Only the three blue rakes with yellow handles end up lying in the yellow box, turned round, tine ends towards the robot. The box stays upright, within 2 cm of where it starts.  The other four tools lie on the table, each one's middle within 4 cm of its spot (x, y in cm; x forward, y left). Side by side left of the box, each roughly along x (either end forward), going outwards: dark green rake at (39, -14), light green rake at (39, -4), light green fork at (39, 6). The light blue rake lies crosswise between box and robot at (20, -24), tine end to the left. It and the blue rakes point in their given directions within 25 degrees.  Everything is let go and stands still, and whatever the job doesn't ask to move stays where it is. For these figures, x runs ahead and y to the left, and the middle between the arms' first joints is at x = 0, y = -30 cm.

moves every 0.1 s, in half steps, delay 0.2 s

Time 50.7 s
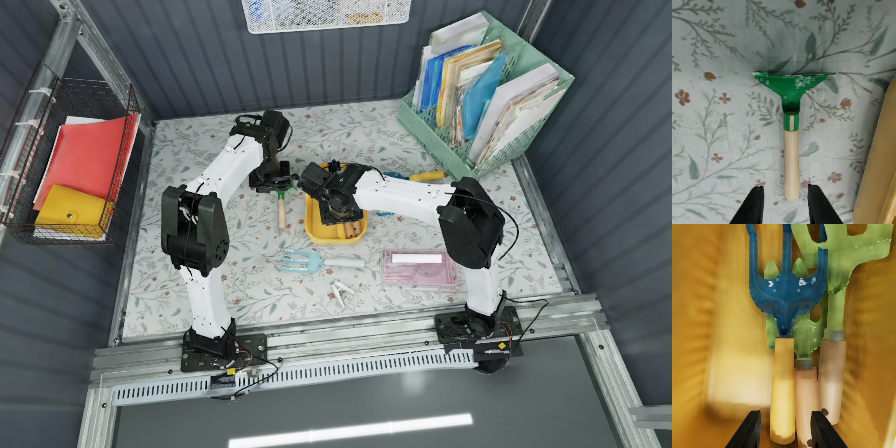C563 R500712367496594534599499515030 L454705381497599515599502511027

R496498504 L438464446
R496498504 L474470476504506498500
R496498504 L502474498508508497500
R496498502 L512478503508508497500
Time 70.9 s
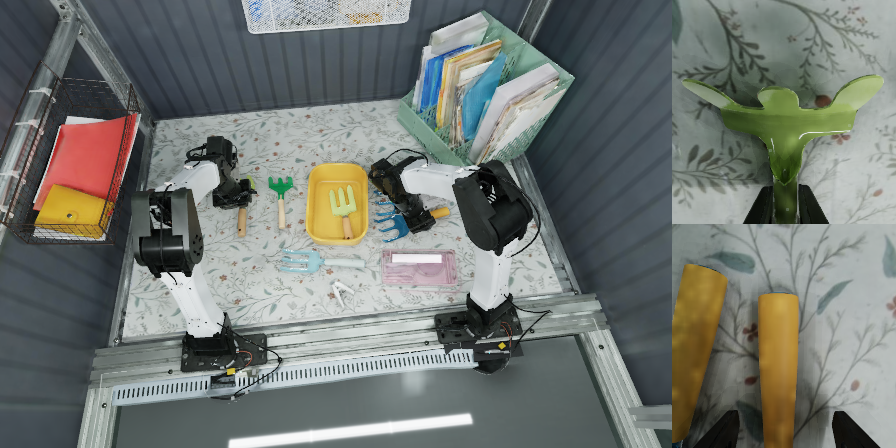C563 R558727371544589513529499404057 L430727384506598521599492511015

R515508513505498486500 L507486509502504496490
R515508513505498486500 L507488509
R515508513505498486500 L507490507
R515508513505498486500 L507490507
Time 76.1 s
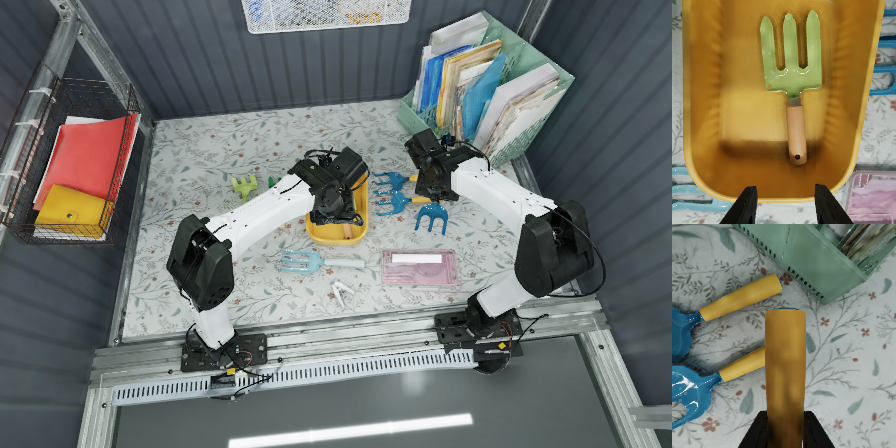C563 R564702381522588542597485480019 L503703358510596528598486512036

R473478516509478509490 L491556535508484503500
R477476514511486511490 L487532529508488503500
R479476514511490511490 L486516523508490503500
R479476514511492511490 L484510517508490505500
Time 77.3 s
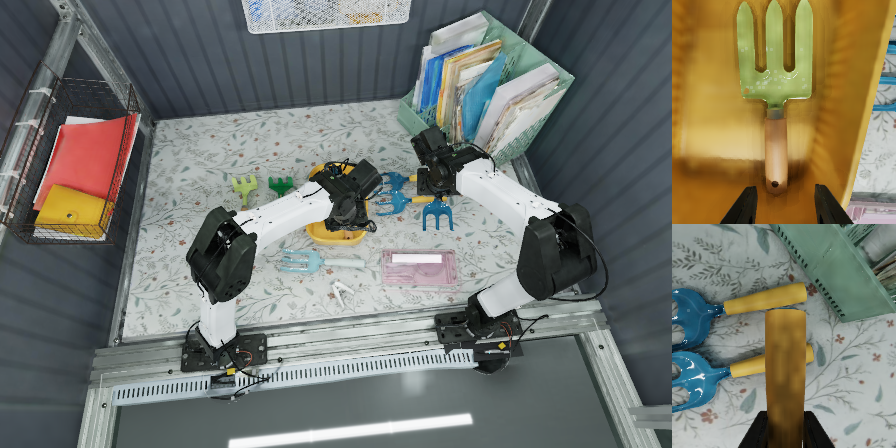C563 R562702382517588544598486490019 L504710362509595531597485517036

R487482509509496509490 L487508507502496504500
R487482509509496507490 L494504505
R487484509507496507490 L496502504
R487484509507496507490
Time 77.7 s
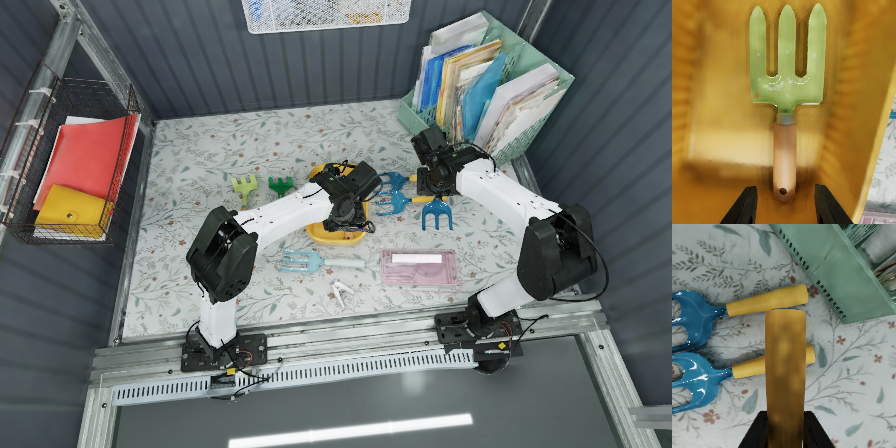C563 R562702382517588544599486490019 L503711362506595531597487519036

R487484509507496507490
R487484509507496507490
R487484509507496507490
R487486509507496507490
R489486507507496507490
R492488505506498505490
R494492503504498504490
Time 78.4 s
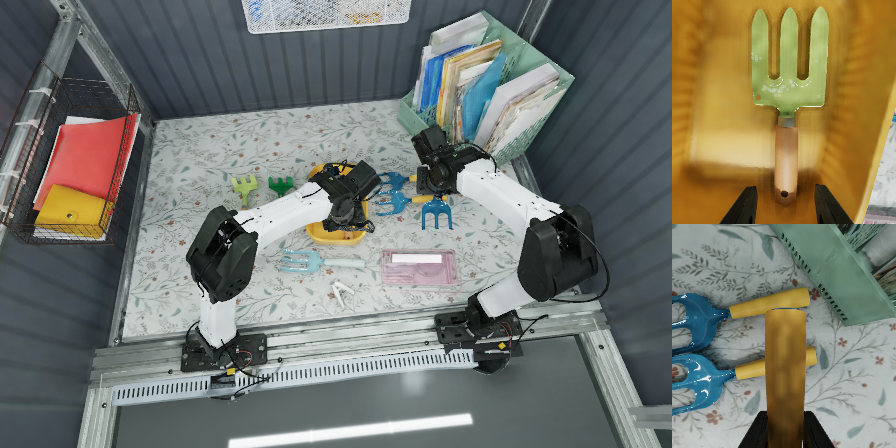C563 R561701383515588546599488490019 L502712363506595532597487519036

R494496503
R494494503
R494494503
R494494503 L505522508492506503500
R494494503 L513544517484512505500
R496494504 L514560523484510505500
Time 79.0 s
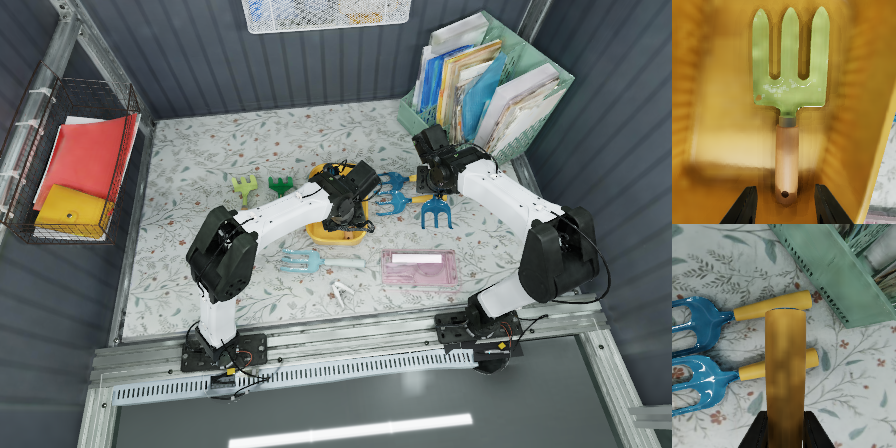C563 R561700383515587546599488490019 L502712363506595531597488519036

R496494504 L517560517488510499500
R496494504 L517542510494508495500
R496496504 L523530510501508492500
R498496502 L517526508501506494500
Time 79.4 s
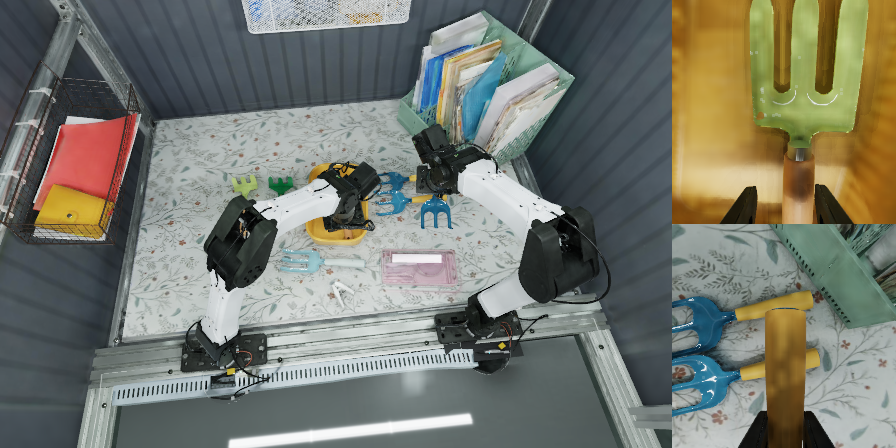C563 R561700383514588546599489490019 L502723366502597525598494518036

R498496502 L514526505498506496500
R498496502 L512516503496506496500
R498496502 L510508499496506496500
R498496502 L508502497496504496500
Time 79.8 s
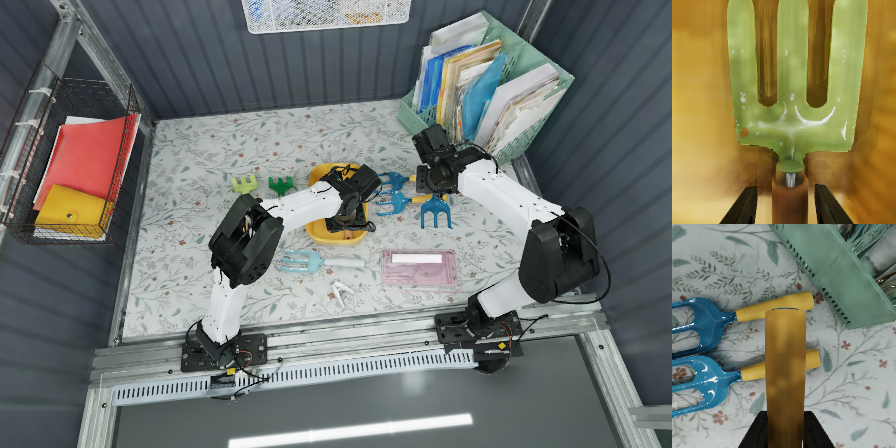C563 R561700383514587546599489490019 L503727368503597526598492517036

R498496502 L508500495496504496500
L508500495496504496500
R498496502 L508500495496504496500
L508500495496504498500
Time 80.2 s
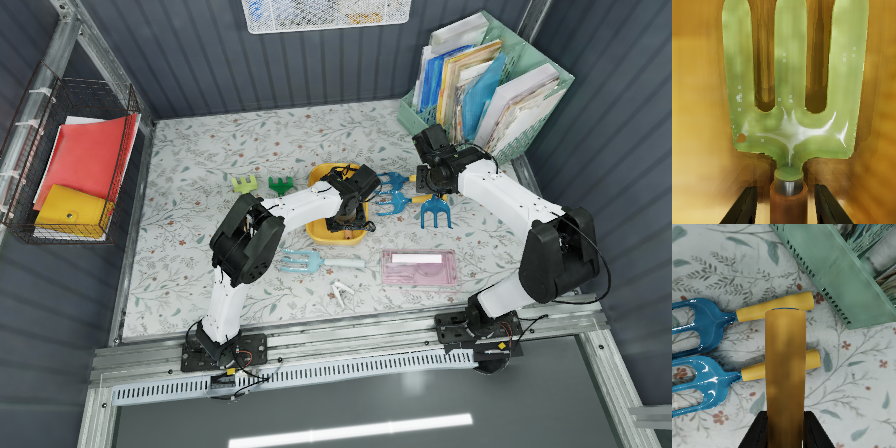C563 R561700383514587547599490491019 L504727368504597526598492517036

L506500495496504498500
L506500495496504498500
L506500495496504498500
L506502495496504498500
L507500493496504498500
L506500495
L506500495
L506500495
L506500495
L505500494
L504500496
L504500496
hold
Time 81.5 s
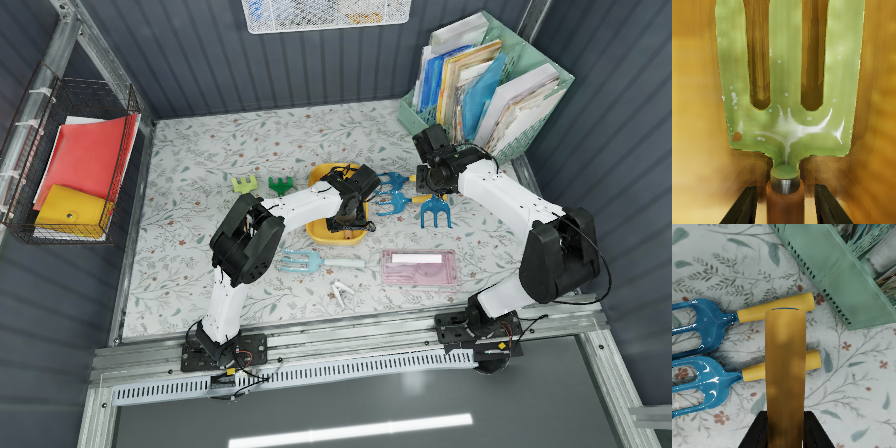C563 R561700383514587547599490491019 L504727368505597525598491516036

hold
hold
L502500498500502500464
L502500498500502500464
L502498500500502500480
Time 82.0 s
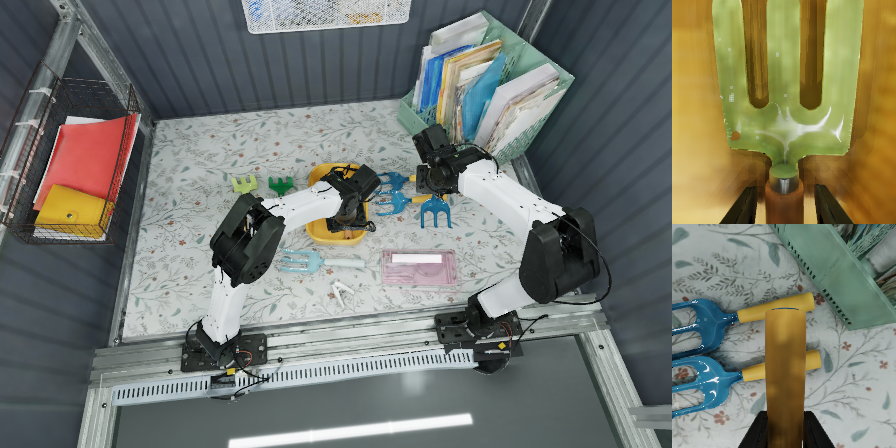C563 R561700383513587547599490491019 L504728368505597524598491516022

L502498498500502500480
L502498498500502500480
L502480500
L502464500
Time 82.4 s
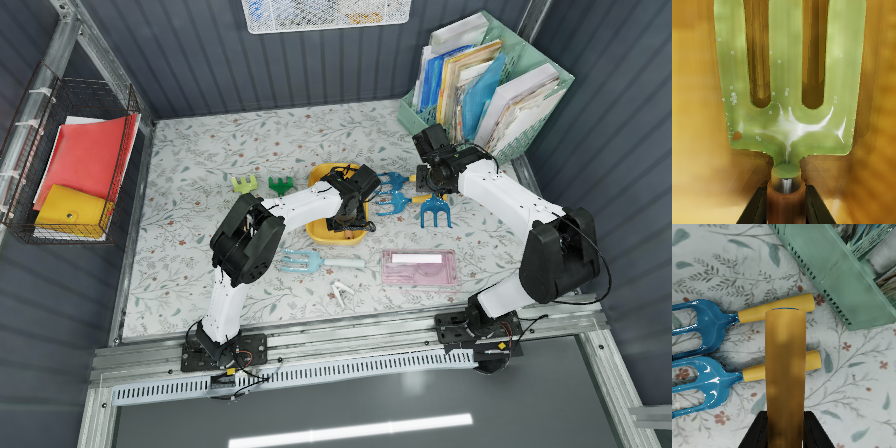C563 R561700383513587547599490491019 L504727368505597524598491515021

L502424500
L502388502
L498362502
L492346499
L480344494
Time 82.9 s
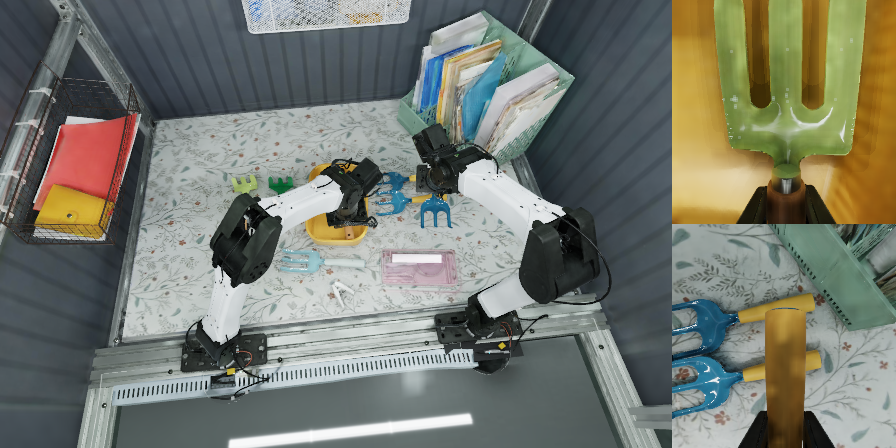C563 R561700383513587547599490491019 L505719369504597523599492515021

L471350491
R446502503 L420390491
R389504508 L376424493504500504490
R348510513 L336454496503500506490
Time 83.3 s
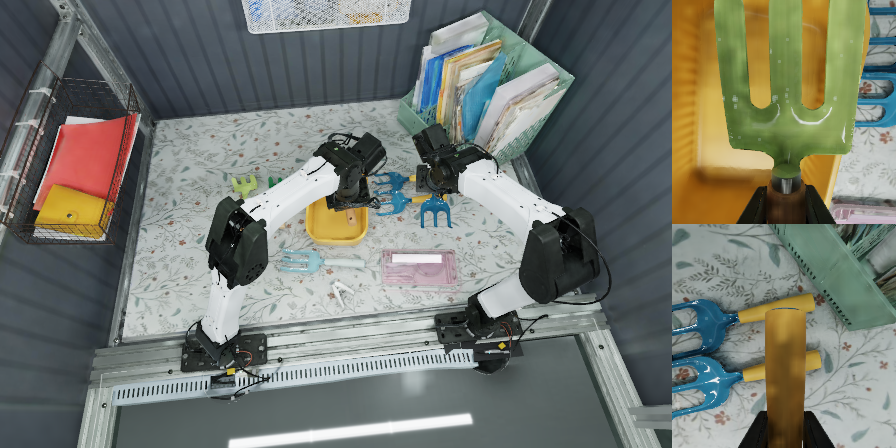C563 R559699383513587548599490491019 L503700370506597525598490515021

R349526509494508495490 L329468501508504505490
R367532507495516492490 L335476508512508503490
R373528505495518490490 L344480513514512501490
R387532506497518490490 L350480519518514502490
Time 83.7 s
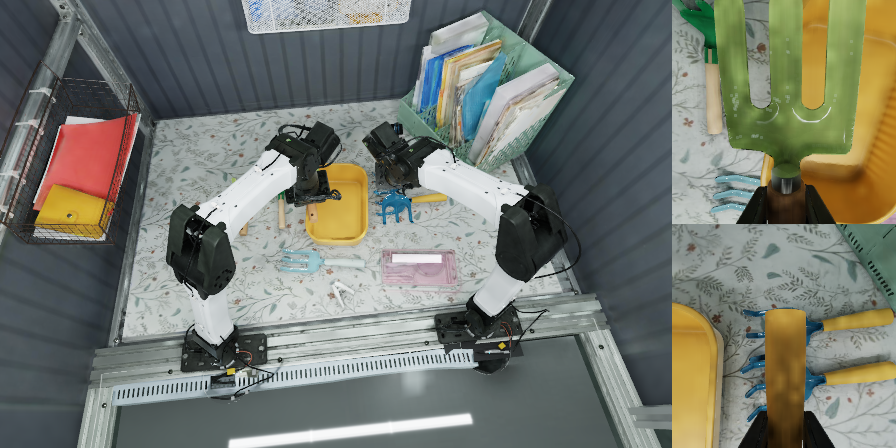C563 R528698386506587550600494499019 L474698368499598521598497519021

R401540503495516488490 L352480521518514502490
R446556499495516486490 L352482521518516504490
R476566498495514484490 L352482521518516504490
R510558497495514484490 L350482521520518504490
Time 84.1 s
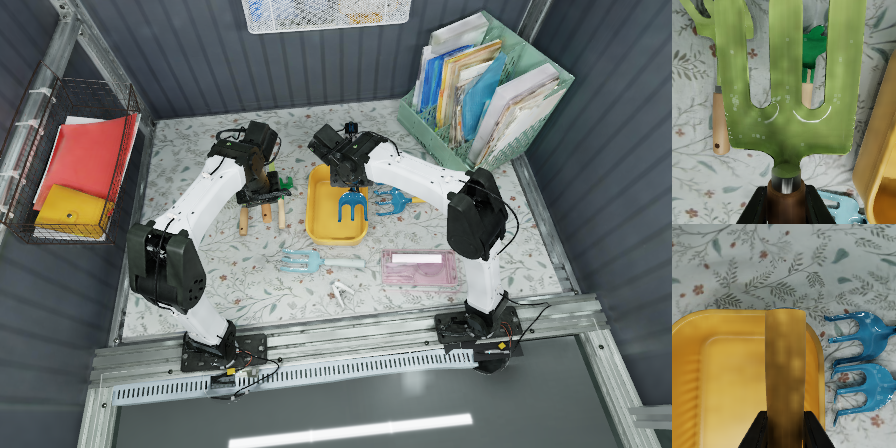C563 R504700388505586550600496497019 L446699370497597523598499519021

R520540500497512486490 L350482521520518506490
R522526502499510488490 L360490520520520506490
R522522504499508488490 L372498521519520508490
R522522502499508488490 L420536519514520505490
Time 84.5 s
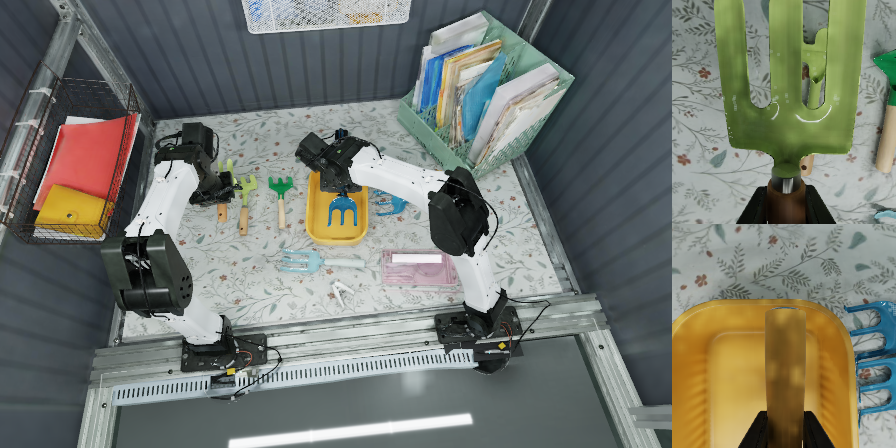C563 R503704388508587548600494494019 L418700371495596526598500519021

R522522502499506488490 L460572521510518503490
R522524502499506486490 L494606520506516501490
R522524502499506486490 L504616522508512501490
R522524502499506486490 L501586530508506501490
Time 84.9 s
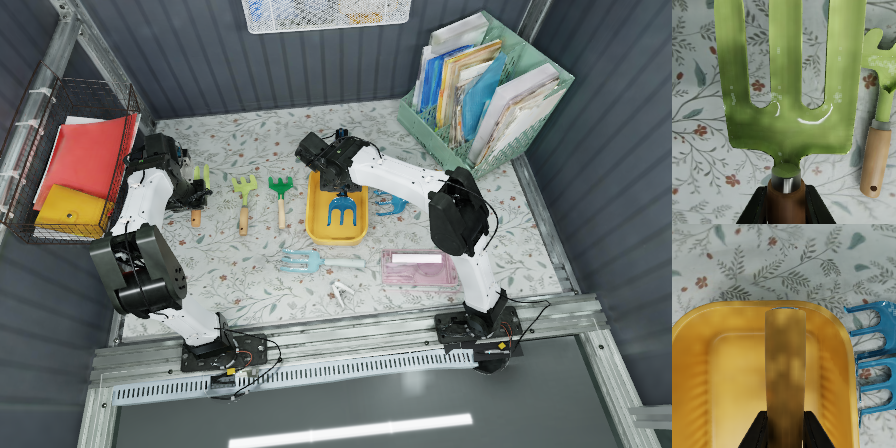C563 R503704388508587549600494494019 L407712370495597525599502513021

R522524502497506488490 L499556536508504499490
R522524502497506488490 L497522540506502499490
R518524502497506488490 L497506530504502498490
R518522502499506490490 L500492526506502499514
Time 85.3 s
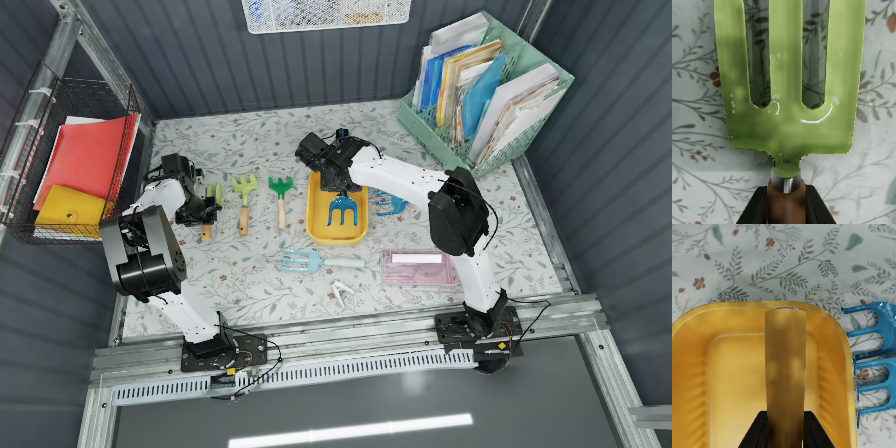C563 R503704388509587549600493494019 L408727370497598520599501511021

R516520501499504490490 L500484524508502499514
R516520501499504490490 L500482520508502499512
R516520501499504490490 L502484518508500499500
R516520499497504492490 L503486516506500499500
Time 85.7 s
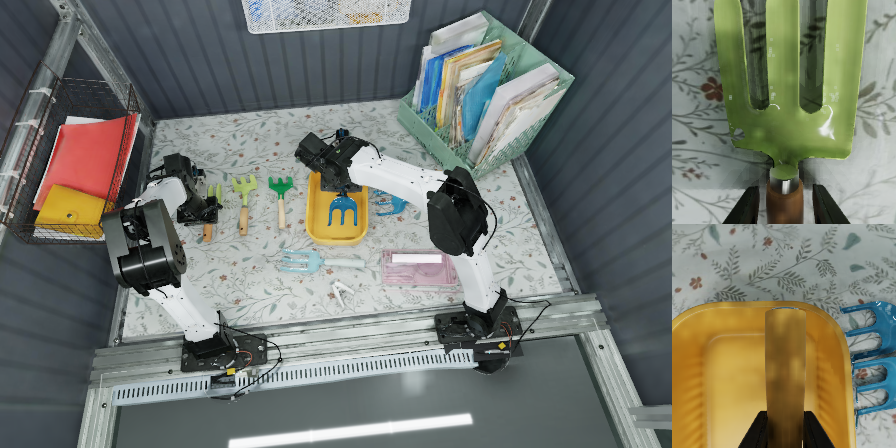C563 R504704388510587549599493493019 L407728371497598520599501510034

R516522499497504492490 L503486514506500499500
R516522499497504492490 L503470514506500499500
R516522499497504492490 L503456514506500499500
R516522499497504492490 L503416510506500499500
R516522499497504492490 L504382504506500499500
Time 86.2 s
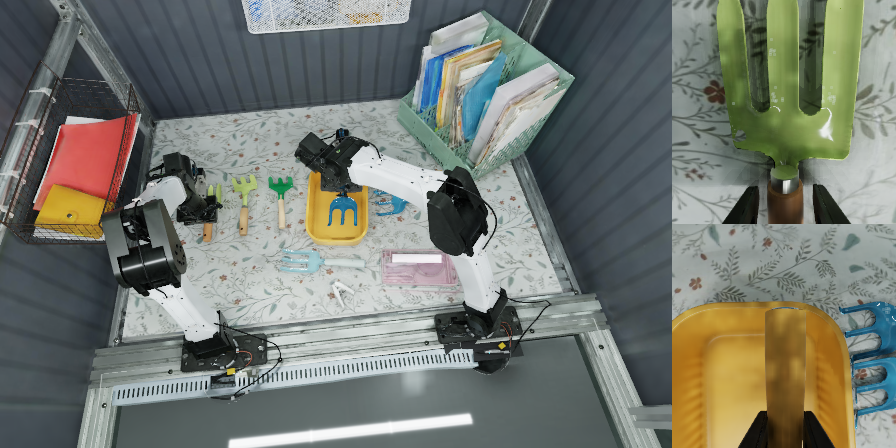C563 R504704388510587549599493493019 L407726372497598519599501510034

R514520499497504492490 L512356497508500499500
R512518499497502492490 L523346488508500499500
R510512499499502494490 L556376475504500498540
R508506501 L587406465500500498540
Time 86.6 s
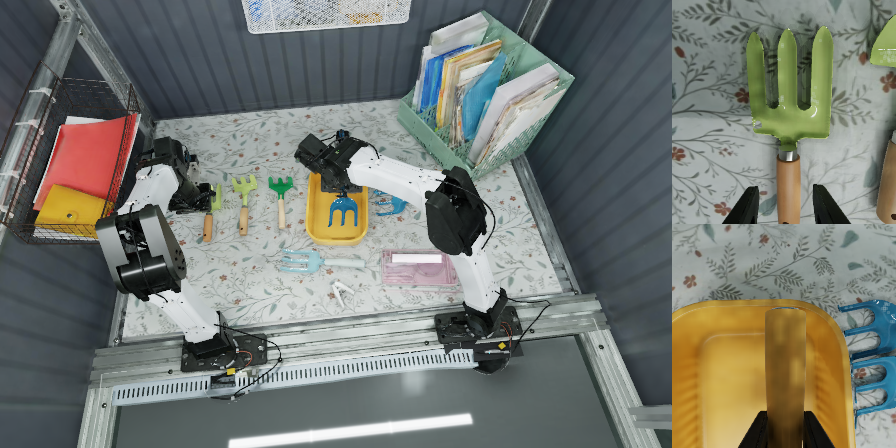C563 R504706388512587548599490492019 L407709374496597523599501510034

R506502501 L573446466496498498537
R506502501 L536464477498494498518
R506504501 L501472490504490500509
R506504501 L494474499506490501500
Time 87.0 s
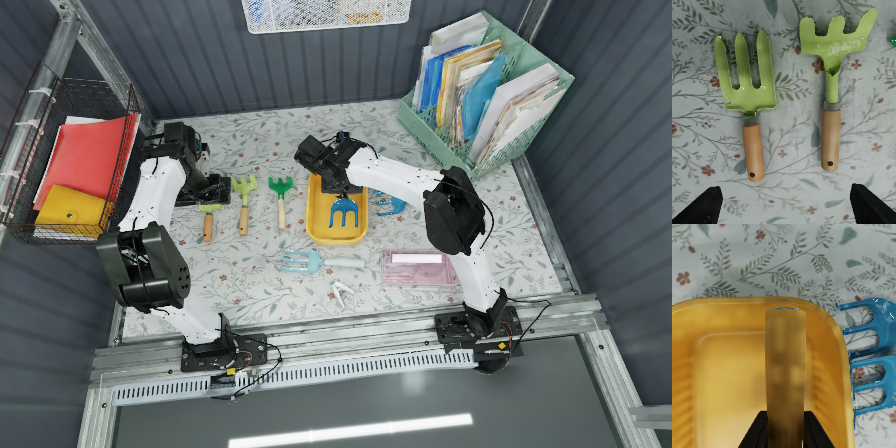C563 R505706388513587548599490492019 L419701370499598520600500506090

R506504501 L494472503508492503500
R506504501 L494472503510494503500
R506504501 L494472505510494503500
R504504498 L494472505510496503500
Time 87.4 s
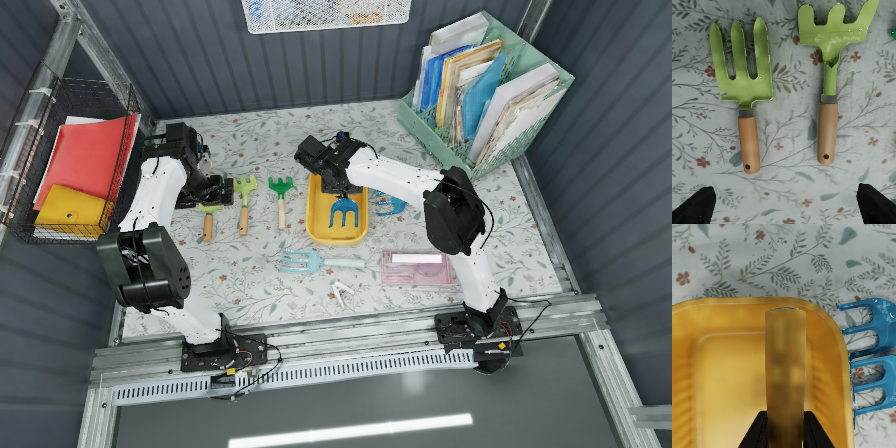C563 R505706388513587548599490492019 L419701369499598518600499507090

R504504498 L494472505510496503500
R502504498 L494472505510496503500
R502504498 L495472506510496503500
R502504498 L495472506510496503500
R502504498 L495474506510496501500
R502504498 L495476506508496501500
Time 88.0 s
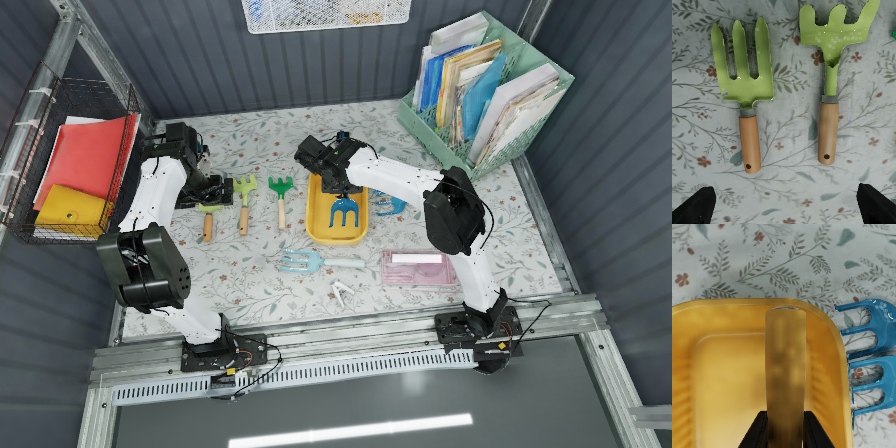C563 R505706388513587548599489492019 L419701369499598519600500508090

R502504498 L495478506508496501500
R502504498 L496478504508496501500
L496478504508496503500
L496478504508496503500
L496478504508496501500
L498478504508496501500
L498478504508496501500
L498478504508496501500
L498478504508496501500
L498478504508496503500
L496478504508496503500
R500516502 L498478504508498501500
R500532504 L498478504508498501500
R498558504 L498478504508498501500
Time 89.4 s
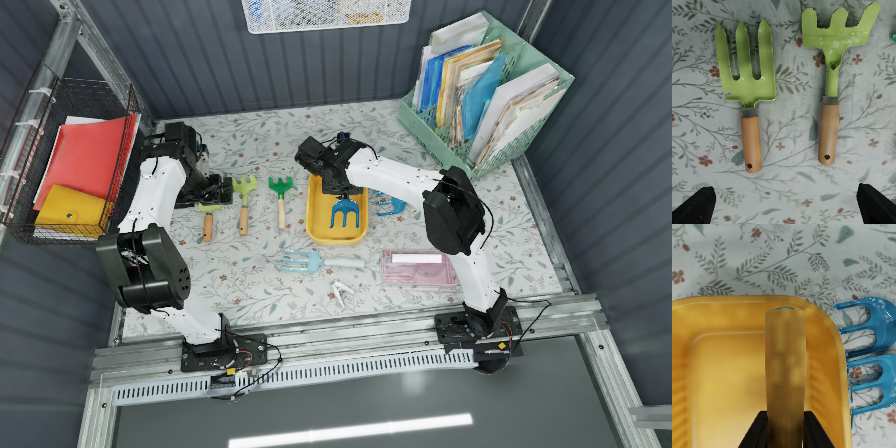C563 R505707387514587547599488492019 L419700369499598519600500509090

R494574505 L498478504508498503500
R491578507 L498478504508498503500
R487574511505500506490 L498478504508498503500
R485554513505500506490 L498478504508498501500
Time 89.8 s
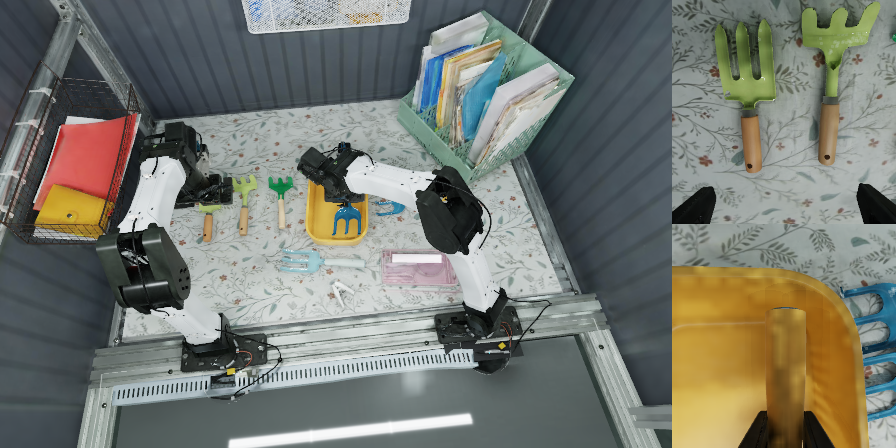C563 R507719386517587546599485492019 L419700369499598519600500509090

R485538513507500507490 L498478504508498501500
R485520513507500507490 L498482504508498501500
R487510511505500506490 L498486504506498501500
R489508509503500506514 L498486504
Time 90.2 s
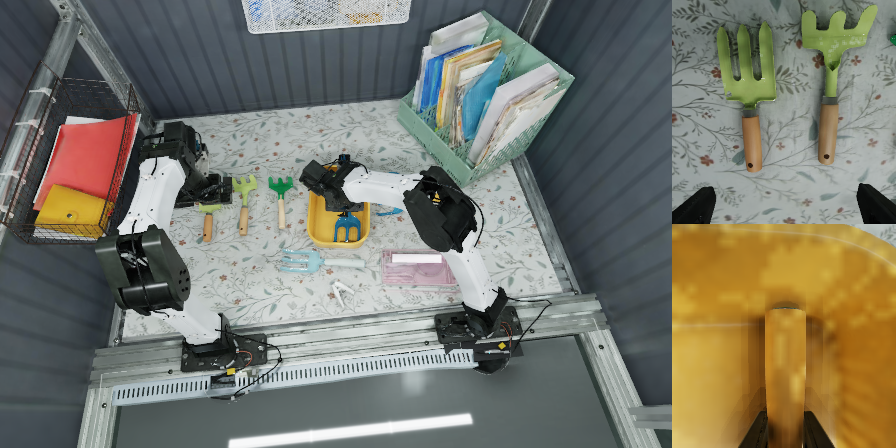C563 R507727387516587547599486491019 L419699369498598520600500509090

R489508507503500506511 L498488504
R490508505502500504509 L498488504
R492506503 L498488504
R494504501 L498488504
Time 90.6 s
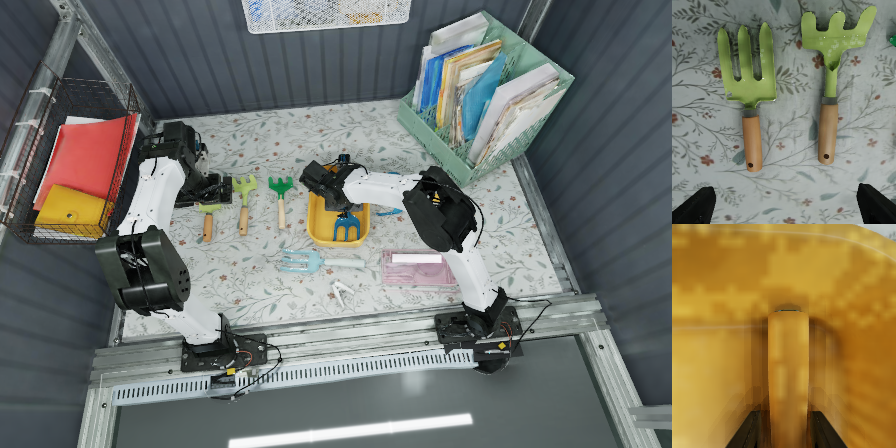C563 R506727387515586548599488491030 L419699369498598520600500509090

R494502503 L498488504
R492484503 L498488504
R490468503 L498490504
R486420497 L498494504
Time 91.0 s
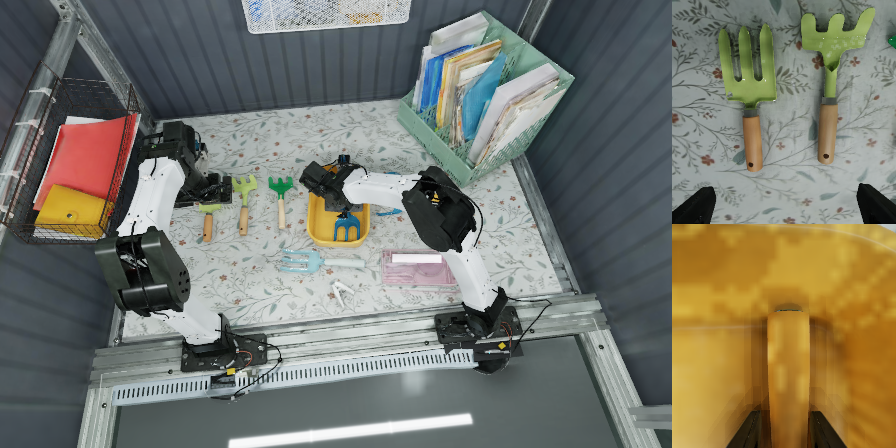C563 R506728387515586548599487491030 L419698369498598521600500509090

R483378488 L498498504
R498358482502504504500
R512350475502508504500
R554382477504536504507
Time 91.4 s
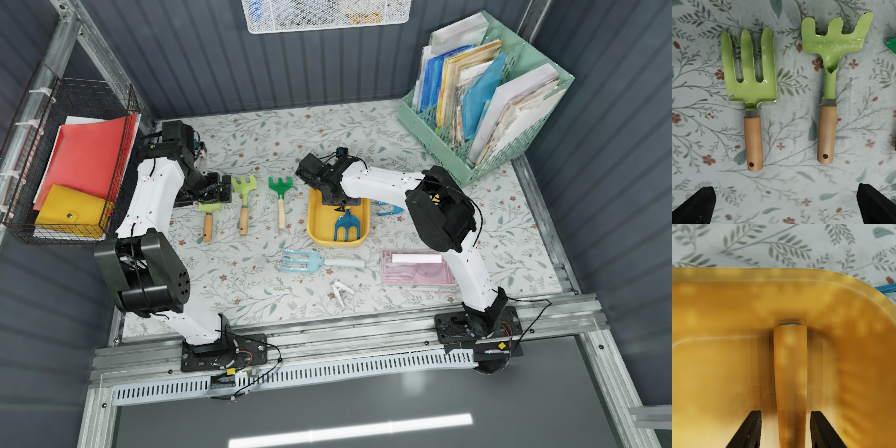C563 R504717388515586548599488490030 L418698369498598522600500509090

R586414483505562506507
R617450488504580504509
R635466494505590506506
R639466498509596509509
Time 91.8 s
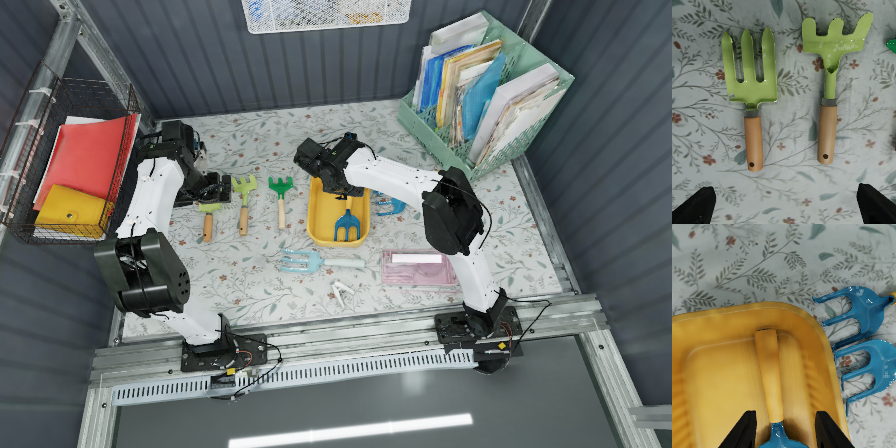C563 R512706386525586545594489468038 L418698369498597522600500509090

R637466496511596509506
R633468489511596509509
R634470487511596507507
R620486484509592507508
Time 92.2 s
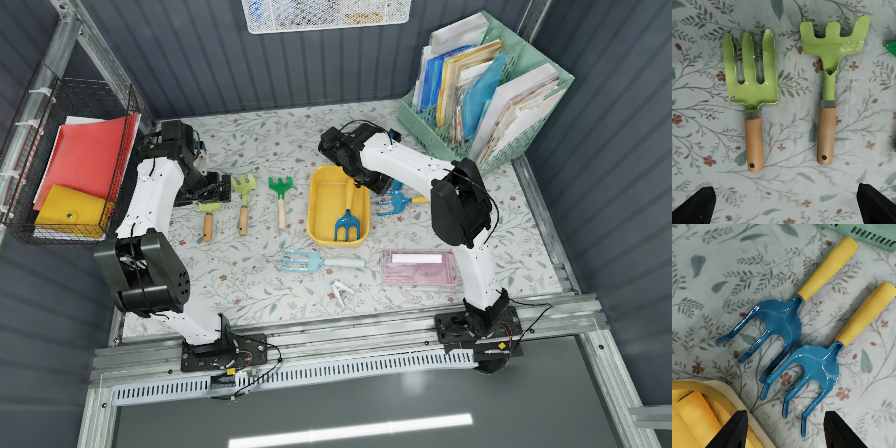C563 R533705389542585531568493427050 L418698370498597523600500510090

R606502481507586507505
R576538478503566506500
R554570477499548506500
R530598479497534506500
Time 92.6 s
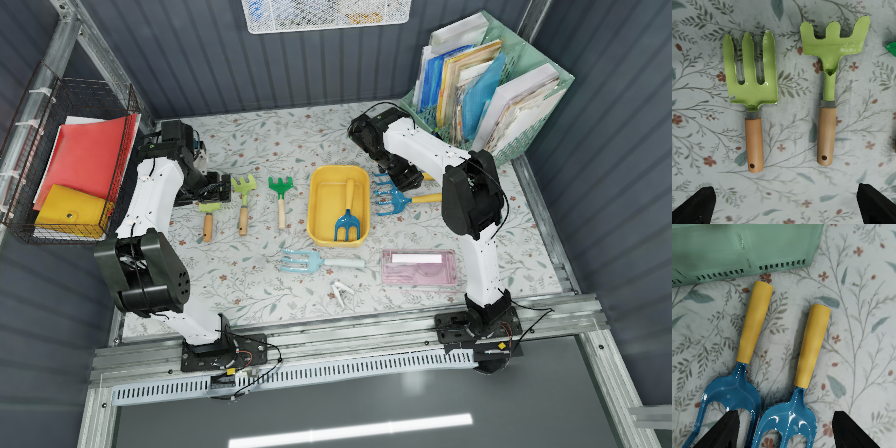C563 R552706390552584516530500404058 L418698370498597523600500510090

R513614489499528508500
R506596499499520508500
R506572501501512508500
R508544503501508508500
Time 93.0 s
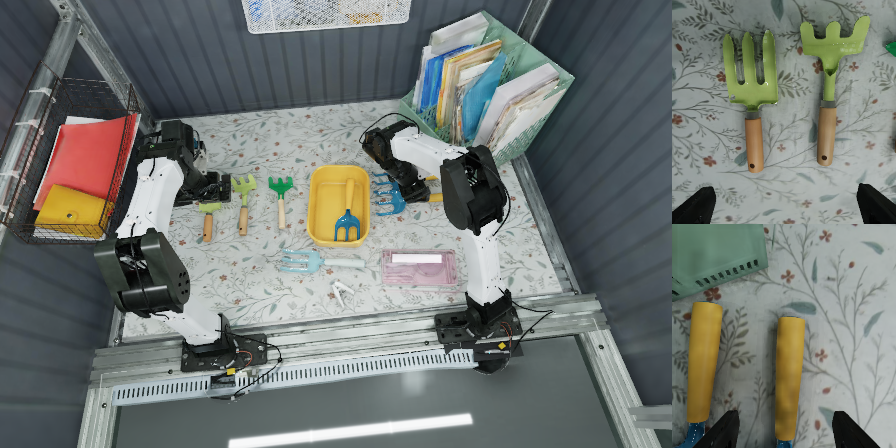C563 R558722387555583507515498401058 L418698370498597523600500510090

R508532501499504508500
R504520498497502506500
R501514494495500506500
R497508492494500503500
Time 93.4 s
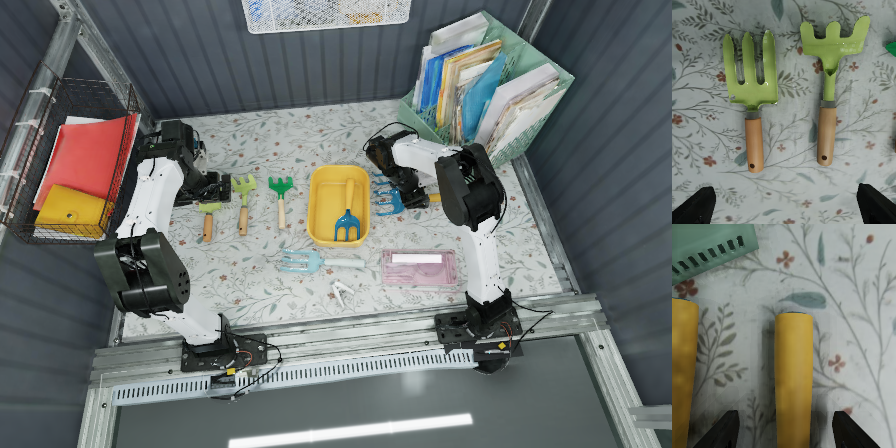C563 R560727389553584508512502401058 L418698370498597523600500510090

R497506490494500503500
R497504488492500503500
R497504488492500503500
R499504486492500503500
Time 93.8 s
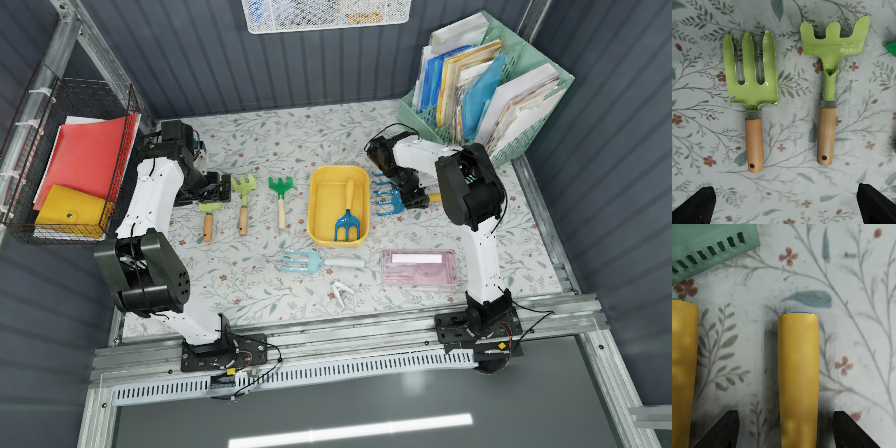C563 R560728389553584509512503401058 L418698370498597523600500510090

R499504488492500503500
R499504486492500503500
R499504486492498503500
R499504486492500503500
R499502486492500503500
R497500488492500503500
R497500488492500503500
R497500488492500503500
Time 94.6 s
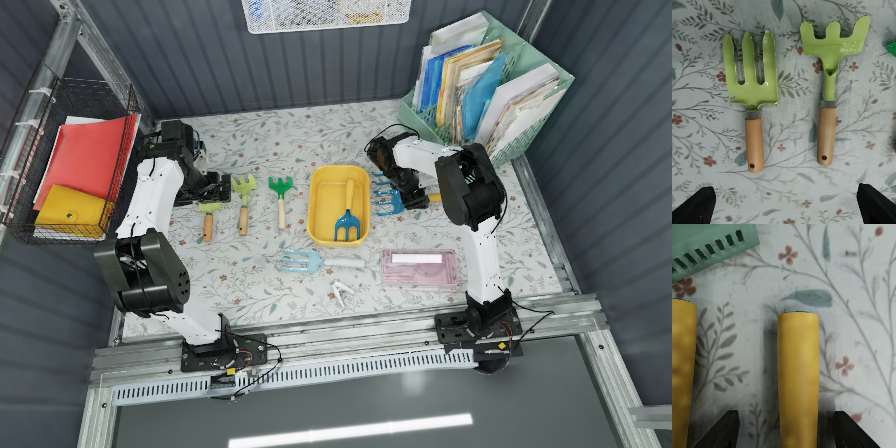C563 R560728389553585509512503401058 L418698370498597523600500510090

R497500488492500503500
R497500488492500503500
R497500488492498503500
R499500488492498501500
R499500490494500501500
R501498490494498501500
R501498492494498499500
R501498492494498499500
